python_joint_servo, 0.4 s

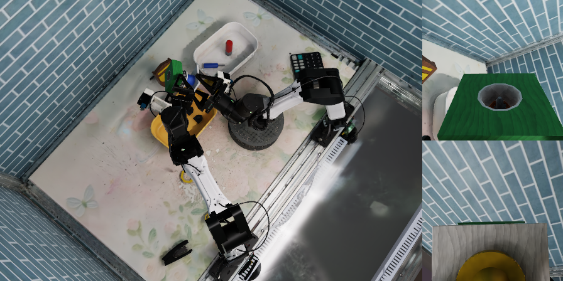R joints 44 111 54 76 35 103, 426 -26 263, 96 12 26, 18 44 -88, 69. L joints -24 99 78 6 22 -59, 459 27 295, 67 -71 -23, -17 -45 88, 91. Camera 72 344 1417, 17 -21 -96, -79 -62 0
right.servo_j([0.772, 1.937, 0.947, 1.323, 0.617, 1.797])
right.gripper.move(0.069)
left.servo_j([-0.417, 1.722, 1.361, 0.108, 0.378, -1.033])
left.gripper.move(0.091)

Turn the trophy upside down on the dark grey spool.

right.servo_j([0.771, 1.935, 0.945, 1.321, 0.616, 1.797])
right.gripper.move(0.028)
left.servo_j([-0.421, 1.749, 1.381, 0.134, 0.370, -1.039])
left.gripper.move(0.032)
